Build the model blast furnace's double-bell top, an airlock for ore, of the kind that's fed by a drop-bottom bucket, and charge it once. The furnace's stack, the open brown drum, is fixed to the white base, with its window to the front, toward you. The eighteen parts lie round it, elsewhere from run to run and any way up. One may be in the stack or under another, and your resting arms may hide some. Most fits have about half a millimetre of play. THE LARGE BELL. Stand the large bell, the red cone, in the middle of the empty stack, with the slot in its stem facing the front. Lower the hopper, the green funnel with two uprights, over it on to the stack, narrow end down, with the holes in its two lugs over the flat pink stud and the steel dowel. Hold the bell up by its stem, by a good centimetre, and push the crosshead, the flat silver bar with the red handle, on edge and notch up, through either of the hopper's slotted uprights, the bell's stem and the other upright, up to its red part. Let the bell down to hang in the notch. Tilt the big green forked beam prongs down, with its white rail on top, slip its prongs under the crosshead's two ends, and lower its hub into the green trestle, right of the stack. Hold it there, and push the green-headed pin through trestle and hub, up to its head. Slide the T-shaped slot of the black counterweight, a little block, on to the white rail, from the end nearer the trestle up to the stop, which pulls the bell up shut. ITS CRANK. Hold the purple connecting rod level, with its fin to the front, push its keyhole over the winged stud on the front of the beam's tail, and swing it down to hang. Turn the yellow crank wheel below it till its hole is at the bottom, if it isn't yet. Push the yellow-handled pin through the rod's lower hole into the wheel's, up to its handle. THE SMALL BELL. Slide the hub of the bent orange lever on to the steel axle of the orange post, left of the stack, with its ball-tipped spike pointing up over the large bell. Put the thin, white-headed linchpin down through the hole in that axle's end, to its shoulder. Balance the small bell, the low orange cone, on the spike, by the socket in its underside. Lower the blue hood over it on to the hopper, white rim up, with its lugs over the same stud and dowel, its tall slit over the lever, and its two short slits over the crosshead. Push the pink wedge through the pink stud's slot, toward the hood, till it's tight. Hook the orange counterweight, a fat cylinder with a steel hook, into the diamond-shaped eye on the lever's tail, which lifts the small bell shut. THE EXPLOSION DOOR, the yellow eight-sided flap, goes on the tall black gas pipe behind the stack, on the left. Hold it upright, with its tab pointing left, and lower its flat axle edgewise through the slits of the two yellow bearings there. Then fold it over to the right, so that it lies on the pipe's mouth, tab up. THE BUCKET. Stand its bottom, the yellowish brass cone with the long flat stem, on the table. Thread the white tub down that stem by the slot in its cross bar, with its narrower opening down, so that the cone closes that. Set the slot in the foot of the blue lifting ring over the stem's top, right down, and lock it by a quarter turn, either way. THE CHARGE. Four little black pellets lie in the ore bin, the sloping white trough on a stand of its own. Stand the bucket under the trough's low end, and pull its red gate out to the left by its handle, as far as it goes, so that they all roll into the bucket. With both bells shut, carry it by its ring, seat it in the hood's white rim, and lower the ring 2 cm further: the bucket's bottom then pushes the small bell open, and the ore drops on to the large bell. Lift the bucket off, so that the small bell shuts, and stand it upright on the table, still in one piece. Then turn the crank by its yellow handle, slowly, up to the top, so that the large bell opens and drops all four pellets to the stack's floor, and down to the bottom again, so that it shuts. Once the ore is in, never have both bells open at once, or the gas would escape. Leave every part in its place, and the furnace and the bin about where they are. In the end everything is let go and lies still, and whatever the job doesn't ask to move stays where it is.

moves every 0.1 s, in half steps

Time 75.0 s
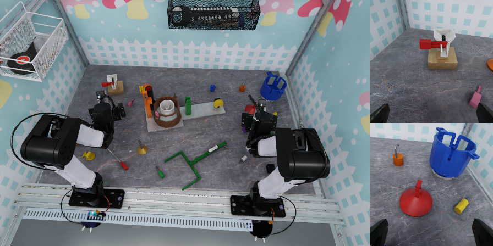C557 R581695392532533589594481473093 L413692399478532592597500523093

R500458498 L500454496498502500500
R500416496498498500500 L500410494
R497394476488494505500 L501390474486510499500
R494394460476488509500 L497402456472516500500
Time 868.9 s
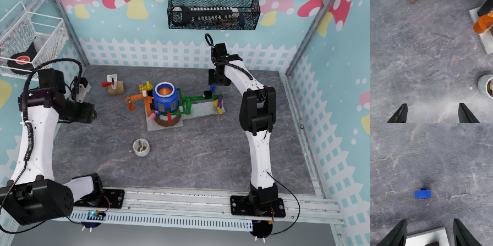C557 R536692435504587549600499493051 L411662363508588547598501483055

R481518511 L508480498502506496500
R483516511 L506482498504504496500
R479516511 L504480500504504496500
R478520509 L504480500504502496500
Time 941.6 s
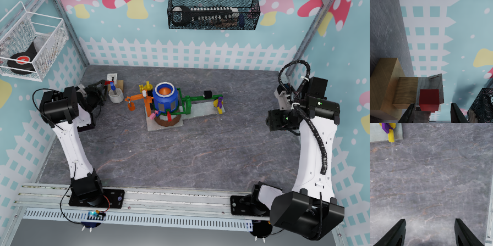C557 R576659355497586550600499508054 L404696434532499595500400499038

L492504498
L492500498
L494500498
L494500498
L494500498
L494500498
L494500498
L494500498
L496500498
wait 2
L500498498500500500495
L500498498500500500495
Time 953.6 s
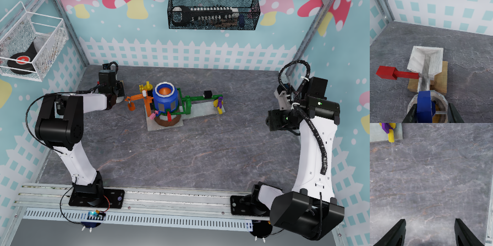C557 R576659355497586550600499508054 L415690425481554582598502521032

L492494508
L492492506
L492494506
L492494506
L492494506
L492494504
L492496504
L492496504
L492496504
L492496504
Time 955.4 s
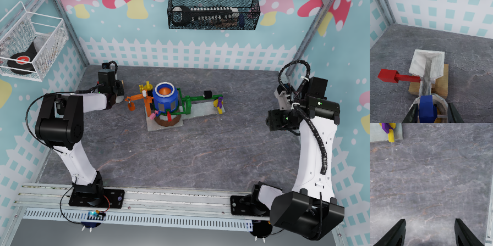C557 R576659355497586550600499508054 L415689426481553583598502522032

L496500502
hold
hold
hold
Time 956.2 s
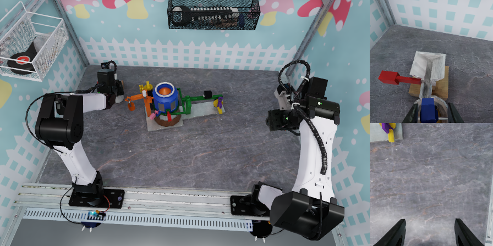C557 R576659355497586550600499508054 L414689426481552583598500522032

hold
L500502498498500500468
L500502498498500500468
L500502498498500500486
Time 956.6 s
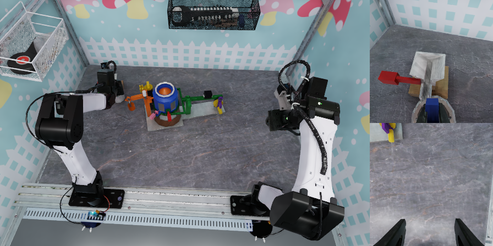C557 R576659355497586550600499508054 L414689426481552583598500522012

L500502498498500502489
L500502498498500502489
L500502498498500502489
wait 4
R479498513508486498500 L499498490
R455498525516472493500 L501494484
R436496536523462489500 L503490474
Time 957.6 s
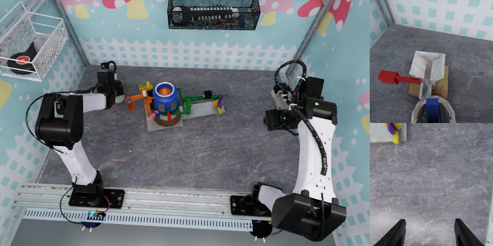C557 R572659356494585552599498515054 L414689426481552583598500522012

R428494540527456488500 L502486464
R434488544531458486500 L499470456
R439488548531458486500 L499456456
R439488546531460486500 L512430461502500500490
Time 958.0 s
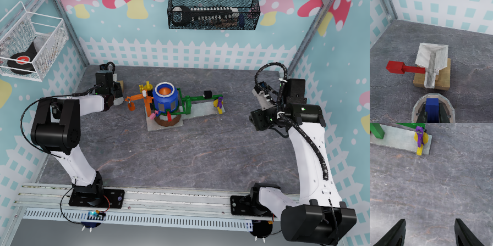C557 R561660360484579559592490537054 L414688421481555581598501522012

R442486545531460486500 L524406467506504500490
R456486539527470488500 L527410474510504499490
R460484536526472491500 L533400482512506499490
R458486534526472491500 L535394486512508499490
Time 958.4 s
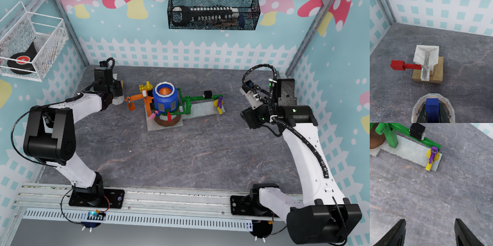C557 R553659364477573565584481551054 L418679416484556581598502518012

R456490535524472491500 L539386486512508499490
R452494535524470491500 L543378486512508497490
R450494535524470491500 L543378484512510497490
R450494535522468491500 L543384480510508497490
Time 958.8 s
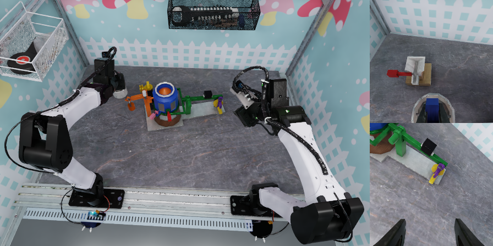C557 R547659367471568567575472560054 L425666415489555583599501512012

R448492535522468491500 L541388476510508499490
R448492535524466493500 L543388476508510500490
R444490533524466493500 L541388474508510498490
R444490531524466493500 L539384474510508497490
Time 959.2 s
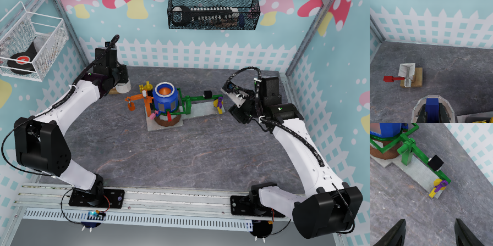C557 R541659371464564568563463568054 L432654414494555583600501506011

R442490531524464493500 L540384472510508497490
R442490531524466495500 L540386470510508497490
R442490531524464495500 L540388470508508498490
R440490529524464495500 L538392470508508498490
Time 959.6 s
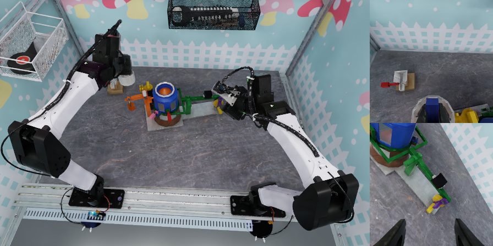C557 R534659375455559567550455574054 L440639411500553585600501499011

R442490529524464493500 L538398470506508498490
R438488530524464493500 L549418473504512500490
R436482530526462495500 L561438474502514500490
R440476529526464495500 L563454474500514500490
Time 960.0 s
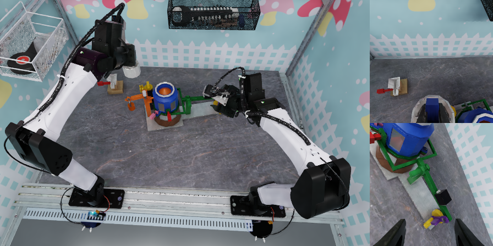C557 R527662378448558563535448578054 L449627408507552585600501491011

R440466531528464496500 L569464474500516500490
R440464529528466496500 L573468476502518498490
R441466527528466498500 L575470476504518498490
R443472525526468497500 L581474477506518498490
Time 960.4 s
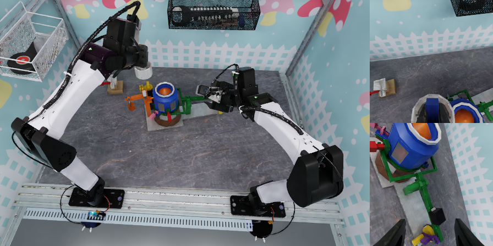C557 R520661382440554559522440577054 L462626404516555582598501480011

R447472525524468497500 L583474479508520496490
R449472523522470499500 L581474481508518496490
R449474521522470499500 L571484486508516494490
R451476517520472499500 L559492489510514493490
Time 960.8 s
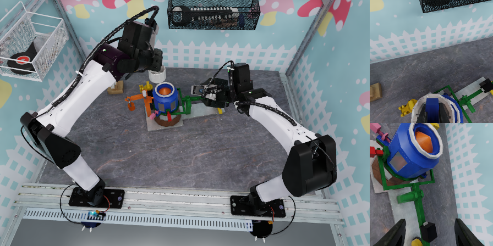C557 R515661386435552555511434574054 L475627401525556579595502469011

R455478515518474499500 L546494491510510493490
R461478514516478499500 L532502496510506493490
R465478512516480501500 L522504499510504491490
R467480510514482501500 L516504501512502491490
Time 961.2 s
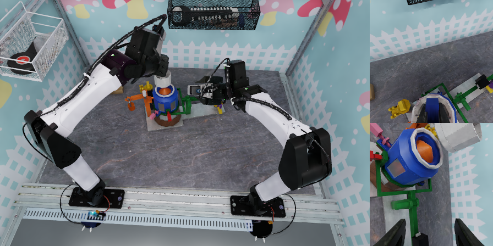C557 R512660388431550552503430571054 L479633401526557577594502466011

R470482508512484501500 L512492499512502491490
R472482508510486501500 L510476497513502489490
R474482507510488501500 L506466498515502487490
R472484508510488501500 L504472496515502489490
